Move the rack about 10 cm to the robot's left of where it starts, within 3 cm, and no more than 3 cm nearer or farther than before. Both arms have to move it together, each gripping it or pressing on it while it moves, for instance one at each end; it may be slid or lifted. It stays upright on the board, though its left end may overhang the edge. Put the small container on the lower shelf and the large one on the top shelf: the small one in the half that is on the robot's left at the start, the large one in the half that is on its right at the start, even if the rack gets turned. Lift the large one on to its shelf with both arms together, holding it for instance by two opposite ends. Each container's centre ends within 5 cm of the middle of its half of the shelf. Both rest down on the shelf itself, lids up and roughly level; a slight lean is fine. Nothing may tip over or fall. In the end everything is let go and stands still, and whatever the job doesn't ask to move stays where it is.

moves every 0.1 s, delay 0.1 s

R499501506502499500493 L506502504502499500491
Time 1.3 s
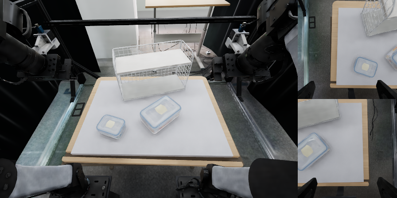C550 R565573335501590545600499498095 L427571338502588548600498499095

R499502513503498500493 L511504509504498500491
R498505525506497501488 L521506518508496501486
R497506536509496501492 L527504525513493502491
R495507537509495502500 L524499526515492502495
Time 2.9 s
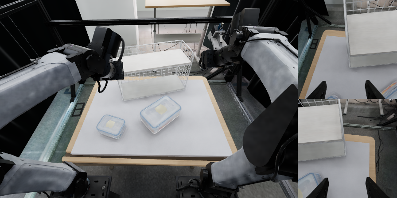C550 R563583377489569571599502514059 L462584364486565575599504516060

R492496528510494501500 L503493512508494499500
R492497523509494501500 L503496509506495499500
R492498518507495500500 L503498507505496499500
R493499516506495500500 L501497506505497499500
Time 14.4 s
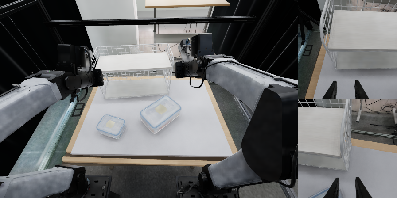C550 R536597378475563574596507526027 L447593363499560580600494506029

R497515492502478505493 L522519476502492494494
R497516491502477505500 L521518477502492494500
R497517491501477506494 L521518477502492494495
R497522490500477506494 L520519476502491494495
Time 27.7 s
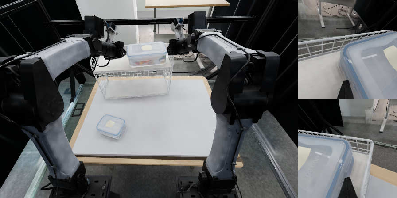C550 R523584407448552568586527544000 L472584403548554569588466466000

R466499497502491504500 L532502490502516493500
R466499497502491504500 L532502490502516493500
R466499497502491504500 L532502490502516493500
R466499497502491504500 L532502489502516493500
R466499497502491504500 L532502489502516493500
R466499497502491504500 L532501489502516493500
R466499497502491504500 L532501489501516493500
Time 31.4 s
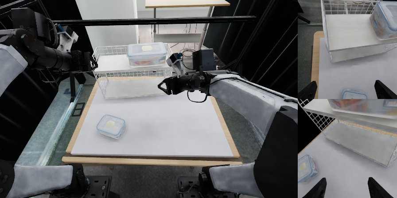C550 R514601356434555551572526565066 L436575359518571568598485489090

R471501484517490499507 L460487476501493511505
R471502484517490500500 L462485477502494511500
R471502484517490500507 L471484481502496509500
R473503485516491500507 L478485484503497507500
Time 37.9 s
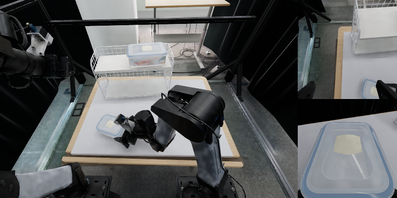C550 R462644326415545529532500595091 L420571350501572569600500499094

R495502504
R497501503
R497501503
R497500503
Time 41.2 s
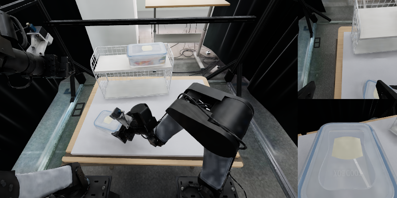C550 R461635327416546529533501594082 L420571350501572569600500499094

hold
hold
hold
hold
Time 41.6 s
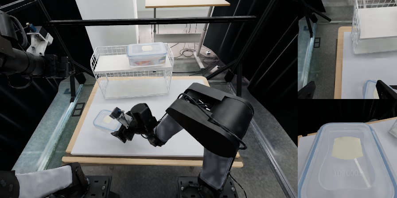C550 R460635327416546529533501595082 L420571350501572569600500499094

R500502499
R500502499
R500502500
R500502500
R501502500
R500502500
R500502500
R500502500
R501502500
R503500504500503499490
R505498507500506499490
R511494517500512499490
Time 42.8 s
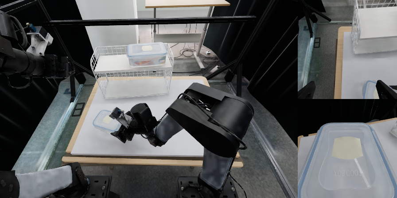C550 R460635327416545529533501595082 L420571350501572569600500499094

R516489525500518499490
R521483533500524500490
R525479539500527500490
R527482542499529500490
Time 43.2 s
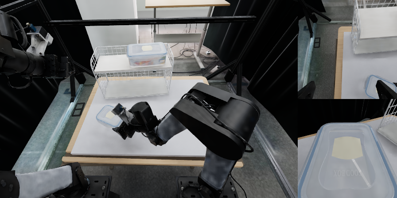C550 R464631333421545542547500588082 L420571350501572569600500499094

R529487542499530499490
R530495541498530499490
R529500537498528499490
R526501531498524499490
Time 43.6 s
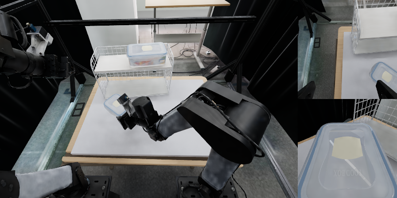C550 R470628345434545560568500574082 L420571350501572569600500499094

R523503527499521499490
R520507522498518498490
R519510519498516498490
R517509517498514498490
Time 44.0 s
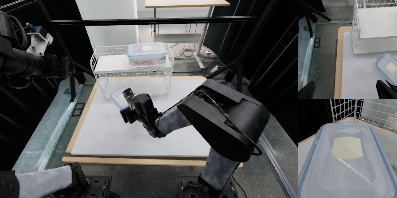C550 R474627352444544570578500563082 L420571350501572569600500499094

R516508515498512498490
R514507512498510498490
R513507511498510498490
R513508511498510498490
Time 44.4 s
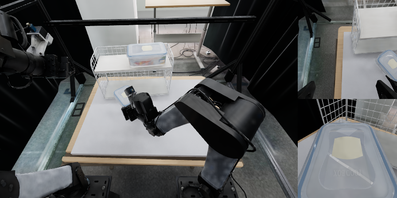C550 R476627355448544574582500557082 L420571350501572569600500499094

R514509511498510498490
R513509509498509498490
R512508507498507498490
R509507505498506498490
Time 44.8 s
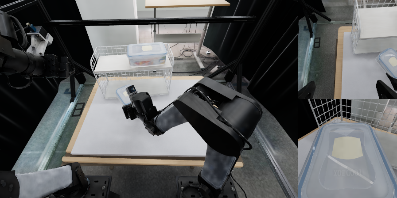C550 R477628357452544576584500553082 L420571350501572569600500499094

R508506504498505498490
R508506504498505498490
R508507503498505497490
R507507503499504498490
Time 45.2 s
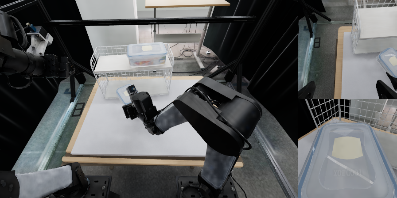C550 R478628357454545576586500552082 L420571350501572569600500499094

R506505502499503498490
R503503501
hold
hold
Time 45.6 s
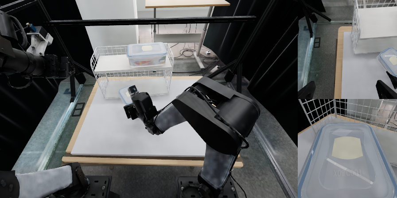C550 R479630358457547577587499549082 L420571350501572569600500499094

R499498500
R499498500
R499498499
R499498499
R499498500
R499498500
R499498500
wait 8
R497500504
R494501509
R489504519
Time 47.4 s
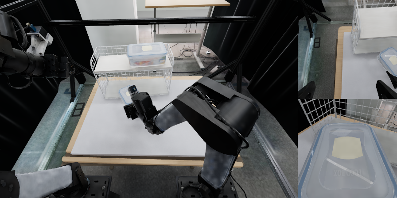C550 R478628359456545578587500549082 L420571350501572569600500499094

R486512527
R486522529
R487526528497500497490
R487527527498499497490
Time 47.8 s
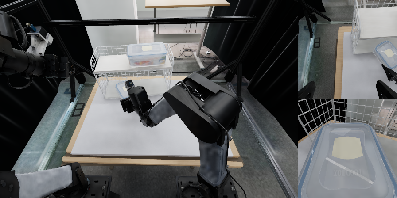C550 R473630369456544578587501549082 L420571350501572569600500499094

R486526528498499497490
R486525528498499497490
R486523527498499497490
R486520525498499497490
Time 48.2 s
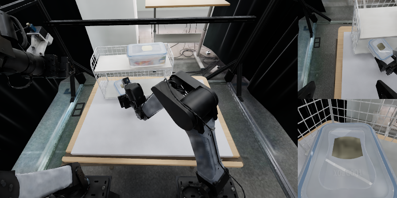C550 R467634379456544578587501549082 L420571350501572569600500499094

R488519524498499497490
R493518515498499497490
R495518513497499497490
R496519511497500496490
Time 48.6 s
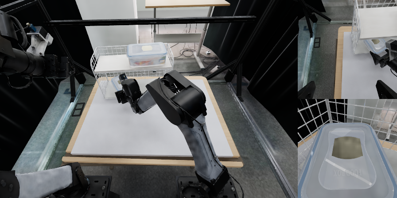C550 R463634386455543578587501549082 L420571350501572569600500499094

R495518512497500497490
R497519509497500497490
R499521506497500496490
R500522506497500496490
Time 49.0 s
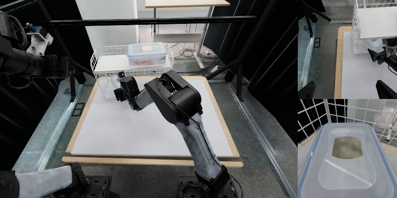C550 R460635390455543578587501549082 L420571350501572569600500499094

R500521506497500497490
R500520506498500497490
R500520505498500497490
R500521504498499497490
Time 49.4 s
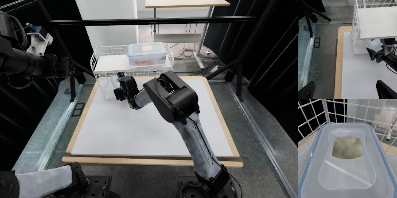C550 R459636392456544578587501549082 L420571350501572569600500499094

R501520502498499497490
R502518501498499497490
R503517500498500497490
R502516500498500498490
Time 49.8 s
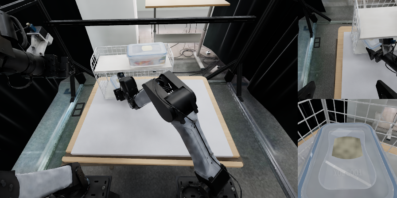C550 R459637393456544578587501549082 L420571350501572569600500499094

R502516500498500498490
R502516500498500497490
R502514499
R502509499
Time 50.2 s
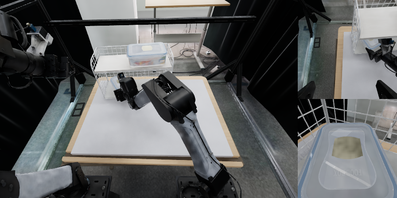C550 R459641392456546577587500549082 L420571350501572569600500499094

R501502500
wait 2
R501501500
R501502500
R501502500500500500514
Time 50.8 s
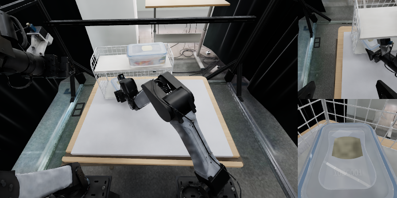C550 R459641392456547577587500550082 L420571350501572569600500499094

R501502500500500500514
R501502500500500500513
hold
R500502499
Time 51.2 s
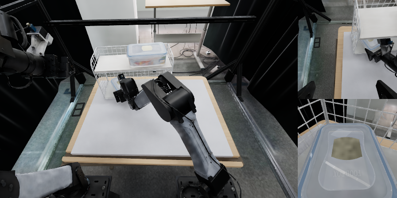C550 R460641393456546577587499549094 L420571350501572569600500499094

R500502499
R501503497
R503502494
R506502488
R510503482
R512500477
R514499473
R516497470498500498500
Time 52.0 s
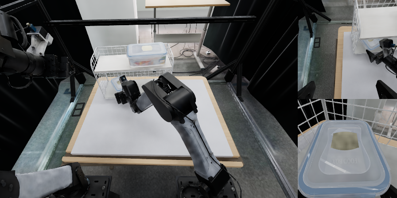C550 R463642389456544578587500549094 L420571350501572569600500499094

R517495468
R519489463
R519484459
R515482466
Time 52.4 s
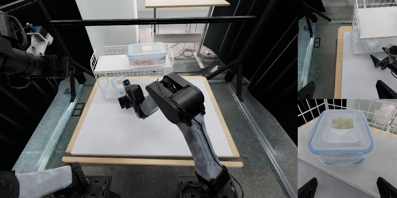C550 R469642379457547577587498550094 L420571350501572569600500499094

R515471465
R518460462502502503500
R521452456502502503500
R521447456502502504500
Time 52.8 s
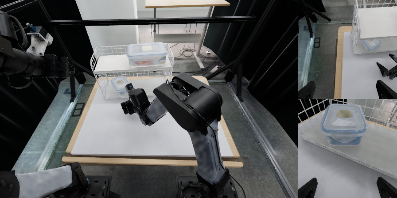C550 R475635367457548577587498550094 L420571350501572569600500499094

R517459465500502503500
R516475472
R512494481496502498500
R510506485495502497500
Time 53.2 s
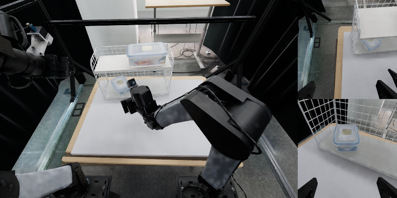C550 R478621360455542579587499550094 L420571350501572569600500499094

R507508488496501498500
R505506490497501499500
R504503491
R504501492
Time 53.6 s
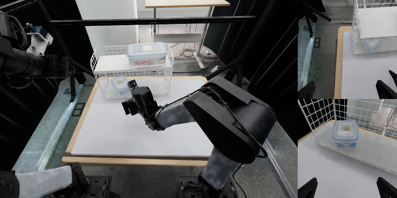C550 R479623359456545578587499550094 L420571350501572569600500499094

R503500493
R502497496
R501498498
hold
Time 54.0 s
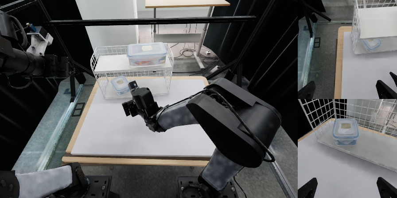C550 R480623357457545578587500549094 L420571350501572569600500499094

hold
hold
hold
hold
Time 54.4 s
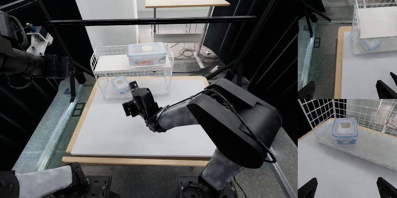C550 R480623357457546578587500549094 L420571350501572569600500499094

hold
hold
hold
hold
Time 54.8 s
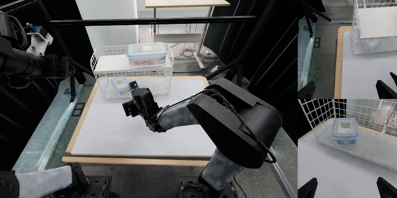C550 R480623357457546578587500549094 L420571350501572569600500499094

hold
hold
hold
hold
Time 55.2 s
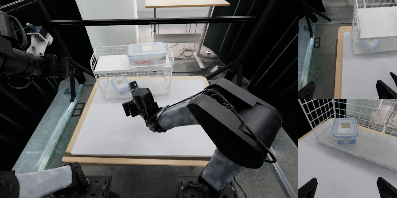C550 R480623357457546578587500549094 L420571350501572569600500499094

hold
hold
hold
hold
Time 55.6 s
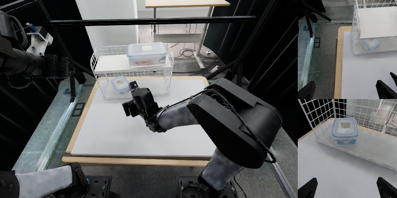C550 R480623357457546578587500549094 L420571350501572569600500499094

done
